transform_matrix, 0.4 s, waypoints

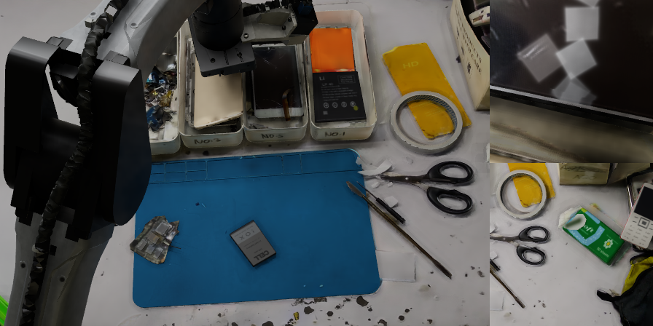R 272 -277 322, 48 0 -87, 0 -100 0, 93. L 490 65 50, 14 0 -99, -96 -23 -13, 0. Camera -4 5 704, 48 4 -88, 1 -100 -4
right matrix: 0.875 0.001 0.485 0.272 0.002 -1.000 -0.001 -0.277 0.485 0.002 -0.875 0.322; gripper: 0.093
left matrix: 0.224 -0.965 0.138 0.490 -0.974 -0.227 -0.003 0.065 0.034 -0.134 -0.990 0.050; gripper: 0.000

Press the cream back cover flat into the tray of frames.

right matrix: 0.874 0.001 0.485 0.272 0.002 -1.000 -0.001 -0.277 0.485 0.002 -0.874 0.322
left matrix: 0.225 -0.967 0.119 0.489 -0.974 -0.224 0.016 0.079 0.011 -0.120 -0.993 0.043
